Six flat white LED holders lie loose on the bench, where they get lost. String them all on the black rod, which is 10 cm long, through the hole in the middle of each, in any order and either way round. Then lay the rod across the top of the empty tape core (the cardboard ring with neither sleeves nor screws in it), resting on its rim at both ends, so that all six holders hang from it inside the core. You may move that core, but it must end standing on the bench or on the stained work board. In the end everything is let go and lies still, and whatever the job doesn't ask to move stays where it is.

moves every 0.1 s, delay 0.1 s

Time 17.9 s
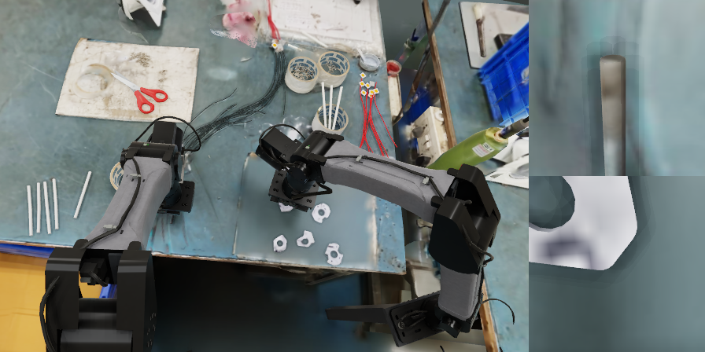C566 R537686312500600499596499472040 L471684305502600501600499494007

R493462504506501508500 L519458519529511490494
R491455505507503508500 L522469519530513489494
R490451505507505508500 L525473521530515488494
R490450504507507507500 L527471524532516488494
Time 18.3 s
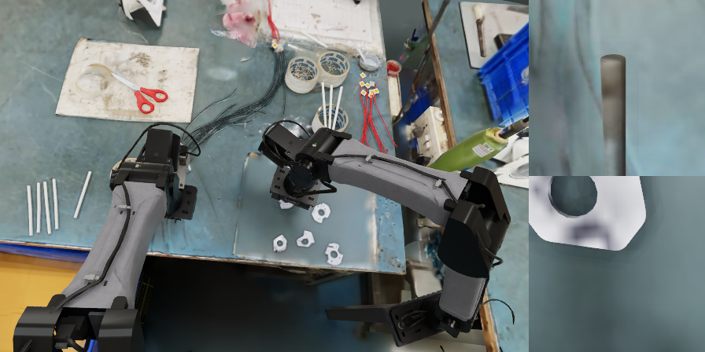C566 R536680313496600502596504471040 L475677303508598518599494487007

R491449502506509506500 L529466528534517487494
R491448498505510505500 L530463528535517487494
R491448495505511505500 L531462528536518487494
R492449494505511505500 L531461527536518487494
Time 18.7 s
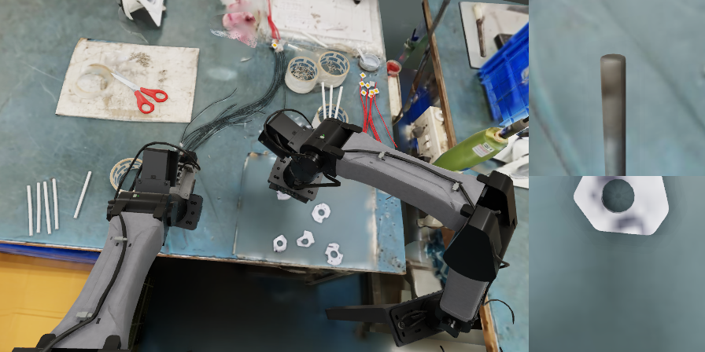C566 R533671315493599507593509465040 L481675304521591534596487475007

R493449493505512505500 L532461527537518487494
R492449494505512506500 L532459527538518487494
R491450495505512507500 L533458527538518487494
R490453494505512507500 L533456527539518487494
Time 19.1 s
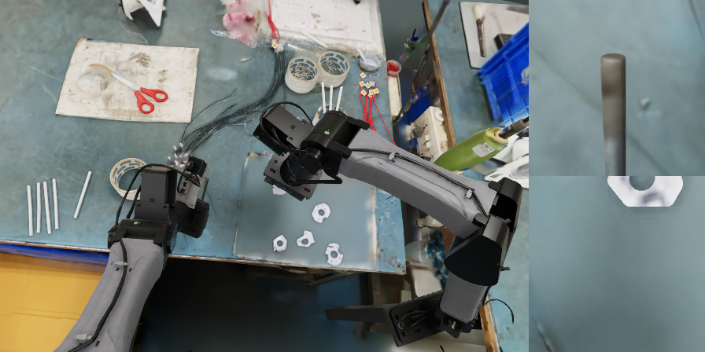C566 R529662314491599512589514456040 L488675305535580548591483461007

R490455494505512508500 L533455526540518487494
R489457494505512508500 L533454524541518487494
R488460494505511508500 L534454523541518488494
R486461495505511509500 L534456522541518488494
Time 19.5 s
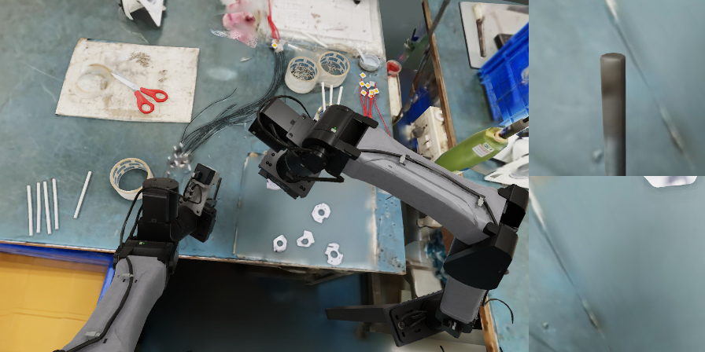C566 R525653314486598517583521449040 L495673307549564559584483448007

R485465495504511509500 L534461520540518488494
R486470495503510508500 L532465516539518488494
R488474496503509507500 L530462514538517488494
R492483496502508505500 L525458512534514490494
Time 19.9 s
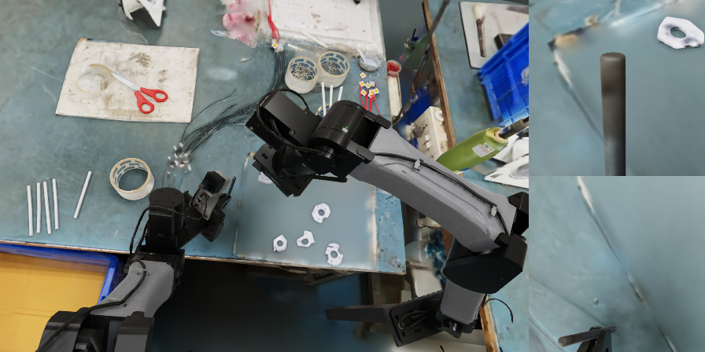C566 R520644313479595523576530443040 L503674311563545564575489435007

R494489496501506503500 L522456510532512490494
R494491497500505503500 L520458508529511491494
R494490497501504503500 L518464504526511492494
R494490497501504503500 L517467502524510493494
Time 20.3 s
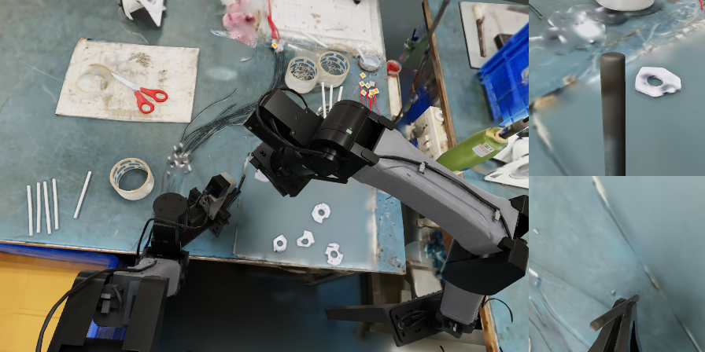C566 R518641313478594525573533440040 L508672313571528565569496427007

R495492497501503502500 L514467502522508494494
R494491497501503503500 L514468501522508494494
R494491497501503503500 L513468502522508494494
R494492497501502502500 L511469501520507494494
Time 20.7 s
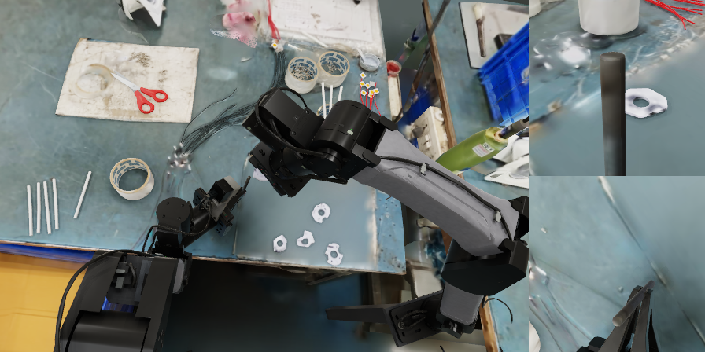C566 R518641313477594526571534438040 L511671313575520564565500424007

R494492498 L509468502518506496494
R496493498 L507466503517505497494
R497495498 L506467503516505497494
R498495497 L506470503514504497494
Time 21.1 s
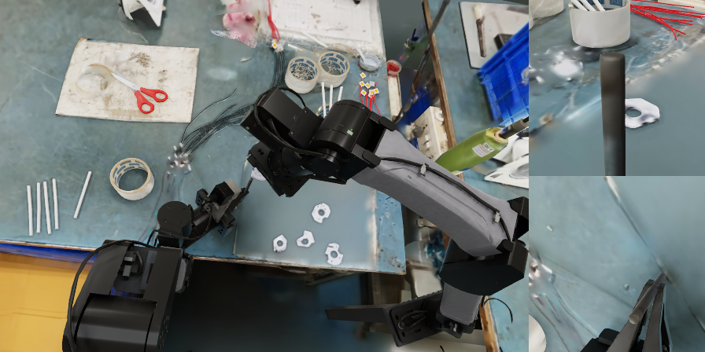C566 R517640313476593527570535438040 L512671313577515563563502422007

R497495497 L505472502513504498494
R497495498 L505473502513503498494
R497495498 L505474502513503498494
R497495498 L504474502513503498494
R497495498 L504474502512503498494
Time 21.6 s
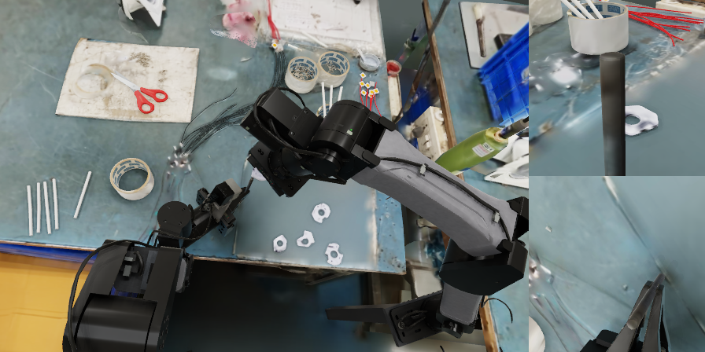C566 R517640313477594527570535438040 L512670313577514562563502422007

R497495498 L504475502512503498494
R497495498 L504475502512503498494
R497495498 L504475502512503498494
R497495497 L504475502512503498494
R498495498 L504475502512503498494
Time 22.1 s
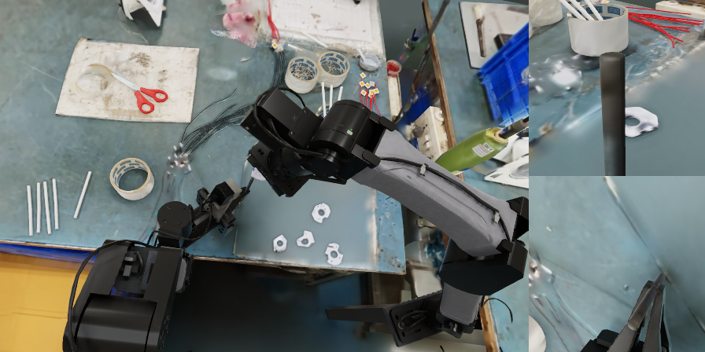C566 R517639313477593527570535438040 L513669313577513562562503422007

R499497498 L503477502511503499494
R499498499 L502481502510502499494
R499498499 L501486501507501499494
R499497500 L501488501506501500494
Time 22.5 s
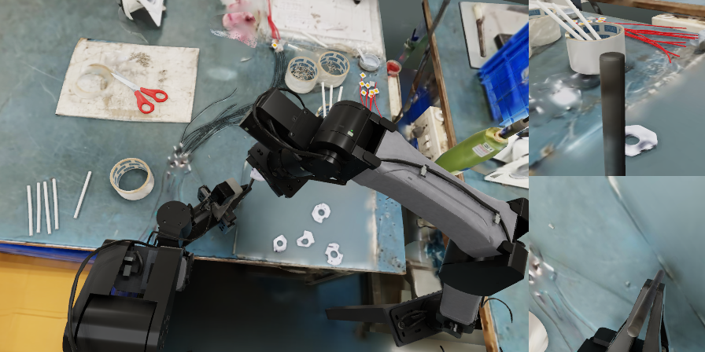C566 R516639312476593527569536438040 L513666314579509561561506421007

R499497500 L500490501505501500494
R499498499 L500491501505500500494
L500491501504500500494
L500491501504500500494
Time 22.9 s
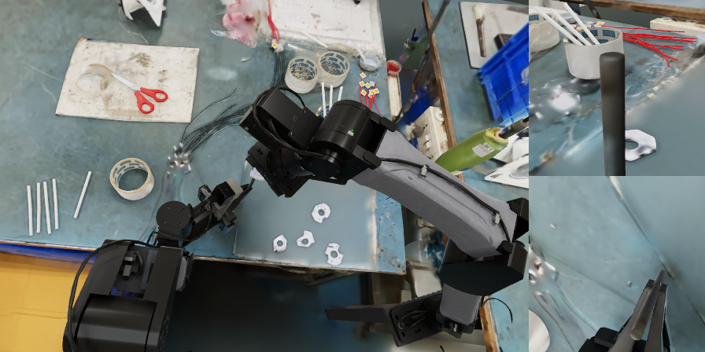C566 R516639312476593527569536438040 L514666314579508561560507421007

L500491501504500500494
L500491501504500500494
L500491501504500500494
L500491501504500500494
L500491501504500500494
L500492501504500500494
L500493501504500500494
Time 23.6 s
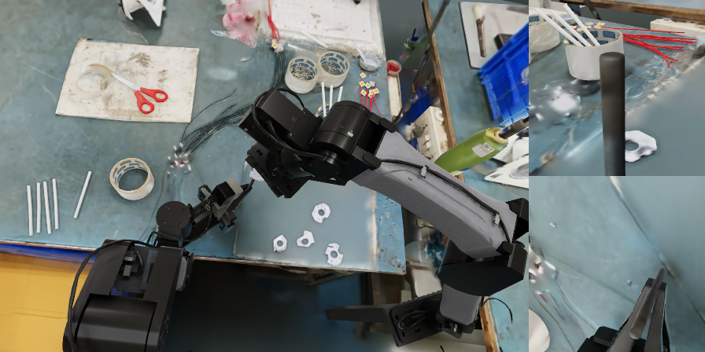C566 R516639312476593527569536437040 L514665314579508561560507421007

L500494501503500500494
L500495501
L499496501
L499496500
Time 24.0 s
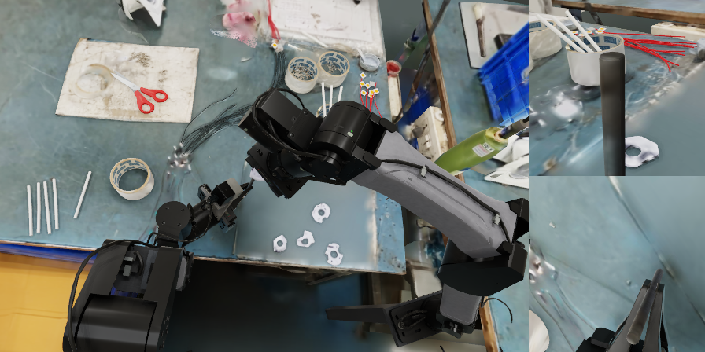C566 R516639312476593527569536437040 L514664314579507561560509421007

L499497500
R500504501499500499500 L499497500
R499508502498500498500 L499497500
R499511502498500498500 L499497500
R499512502498500498500 L499497501
R500512502498500498500 L499497500
R500513502497500497500 L499497500
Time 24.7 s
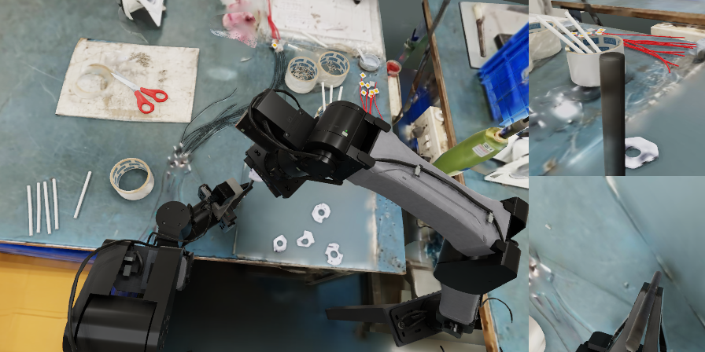C566 R516640312477594527570535437040 L514664314579507561560509421007

R500516502497500496500 L499497500
R500516502497500496500 L499497500
R501511502497500498500 L499497500
R501506502 L499497500
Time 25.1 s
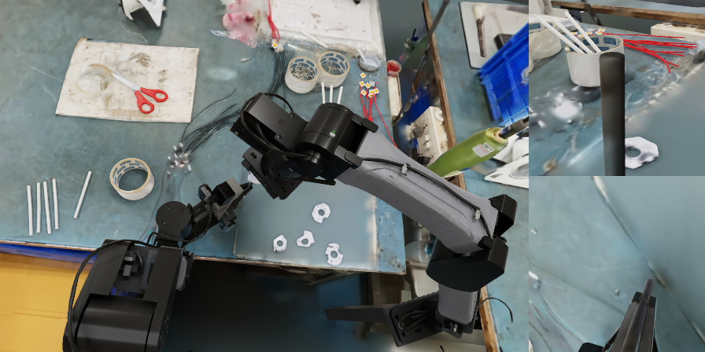C566 R515644312481595525571531437040 L514664314579507561560509421007

R501503502 L500497500
R500503501 L500498500
R500503501
R500503501
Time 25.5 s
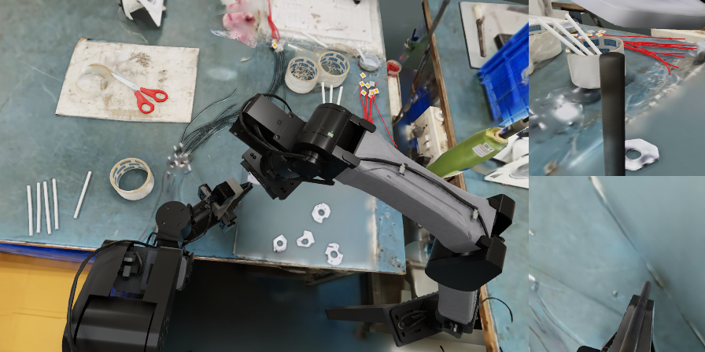C566 R515644312481595525571531436040 L514664314579506561560509421007

R501503502
R501503502
R500503501
R500503500
R500503500
R499503500
R499503500
R500503500
R500502500
R500502500
R500502500
R500502500
R500502500
R500502500
R500502500
R499502499
R499502499
R499502499
R500502500
R500502499
R499504499 L500500500501500501494
R499506500499500499500
R499508500 L500500500502500502494
R499509500498500498500 L500500500503500502494
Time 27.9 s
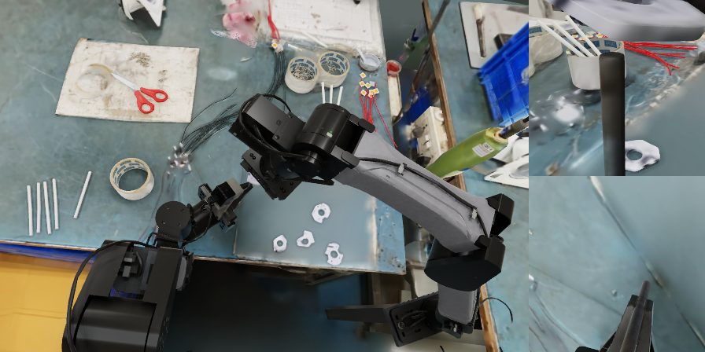C566 R515645312481595524571530436040 L514664314579506561560510421007

R500507501
R500505500
R500502499
hold
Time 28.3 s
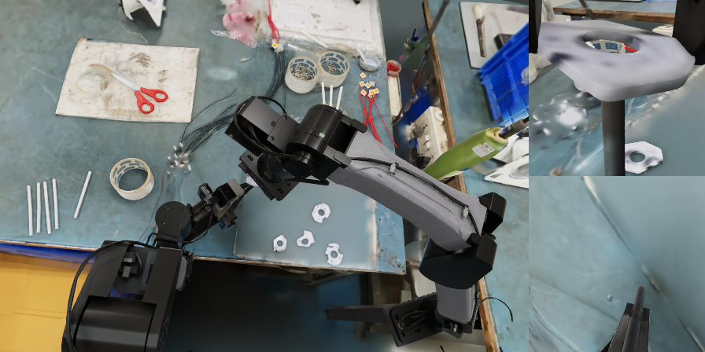C566 R515647312483596523571529436040 L514663314579506561560513421007

hold
L500502500
L500502500
L499502500
L499502500
L500502500
L500502500
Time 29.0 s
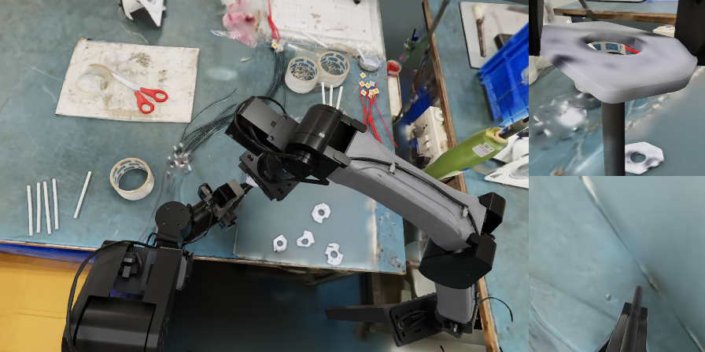C566 R515647312483596523572528436040 L514663314579506561560514421007

hold
L500502500
L500502500
hold
L499502500
L500502500
L500502500
L500502500
hold
L500502500
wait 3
L499502500
L500502500
hold
R500502500
R500503501 L499502500
R500505501
R500507501499500499500
R499509501
R499511501499500498500
R499509501
R500507501
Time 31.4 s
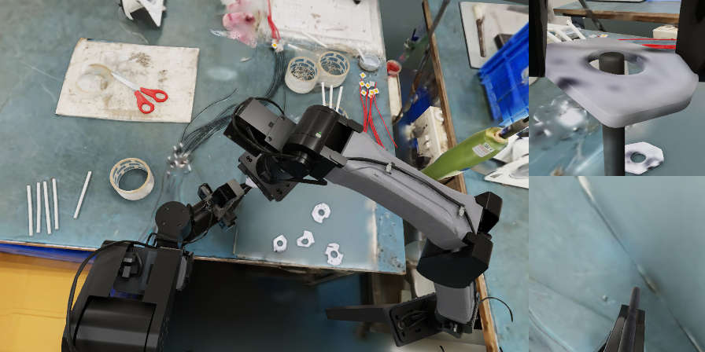C566 R515649312484596522572527436040 L514663314579506561560514421007

R500503501
hold
hold
hold
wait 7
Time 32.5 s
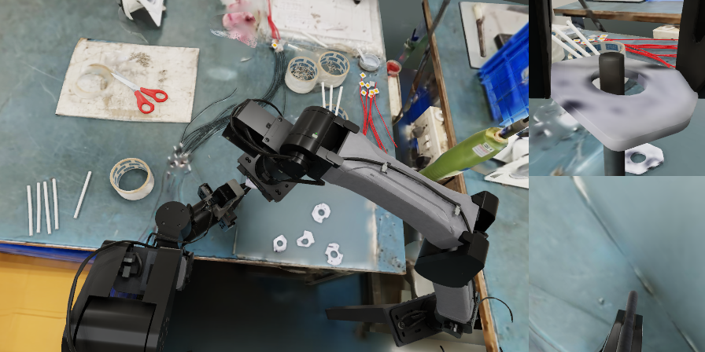C566 R515650312485596521572526436040 L514663314579506561560514421007

hold
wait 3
R499504501500500499500
R498508501499500498500
R497512501499500497500
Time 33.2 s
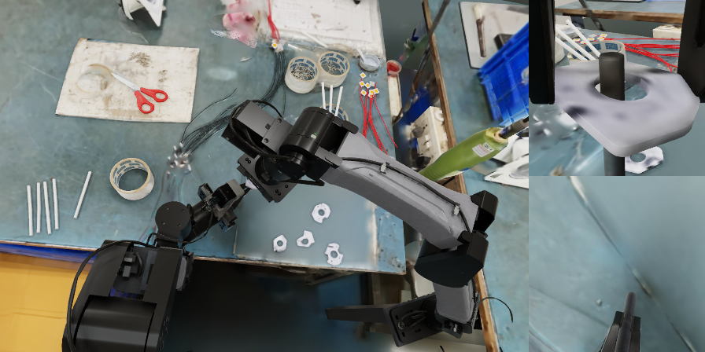C566 R515650312485597521572525436040 L514663314579506561560514421007

R496515502498500497500
R496509502499500498514
R497502501500500500514
R498496501501500501509
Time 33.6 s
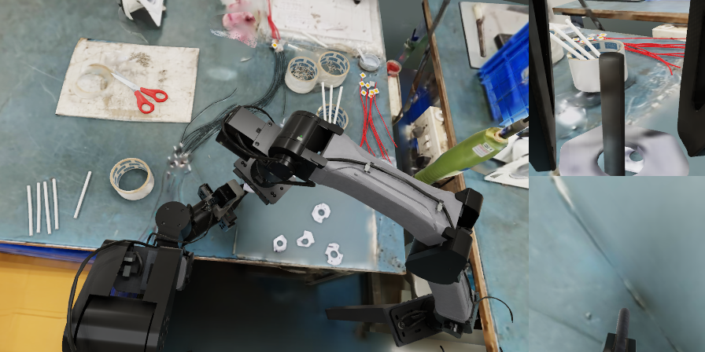C566 R514656312488597519573522435048 L514663314579506561560514421007

R498494501
R498494501
R498494501
R507492510
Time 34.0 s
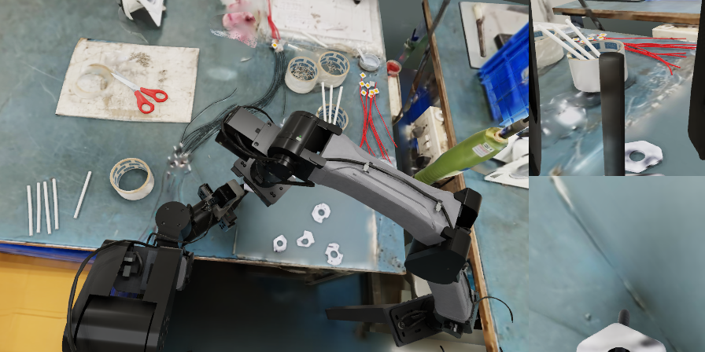C566 R514656313489597519573521435053 L514663314579506561560514421007

R515490520
R529489521500494501500
R540487516500488501500
R529483506501487502500
R517478489503482506500
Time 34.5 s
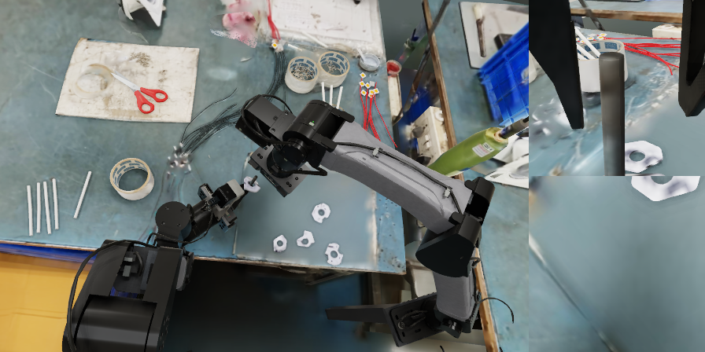C566 R525659318493599515575515435053 L514663314579506561560514421007

R510482475504477507500
R509489474503480505500
R500490471503478506500
R492493467504476507500
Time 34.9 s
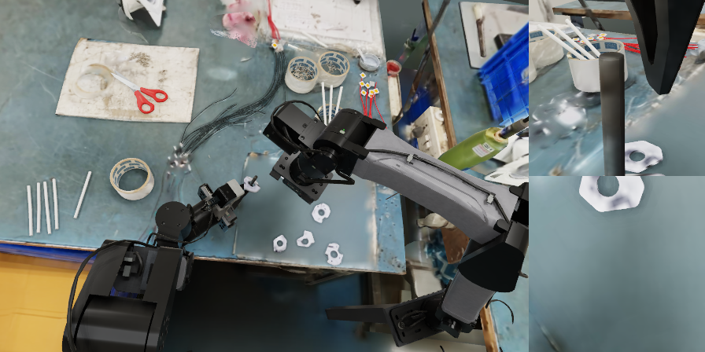C566 R533659313491599513583515447053 L514663314579506561560514421007

R491493471503479506500
R489493467503479505495
R486493466503478506495
R488493468503480506495
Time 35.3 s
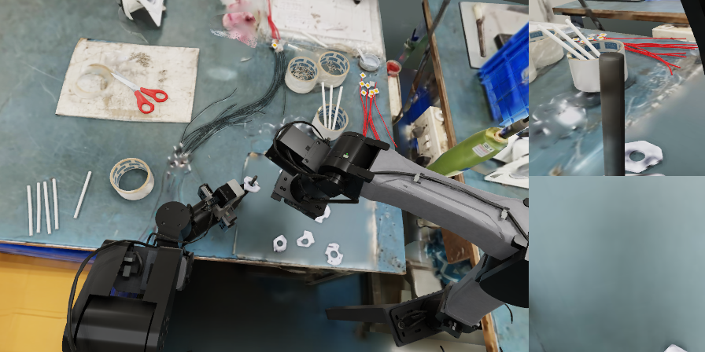C566 R533662304487599511592516463050 L514663314579506561560514421007

R490496467502480505500
R490497471502482505500
R492497474502484504500
R492499479501486503500
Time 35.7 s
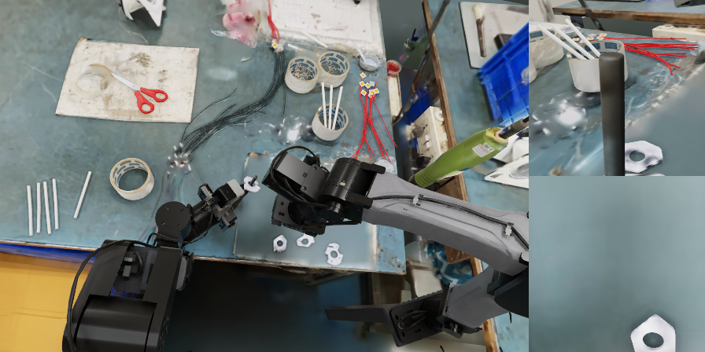C566 R532666295486599509597515479047 L514663314579506561560514421007

R493500485500490503500
R494500489500492502500
R494500491500493502500
R495501491500494501500
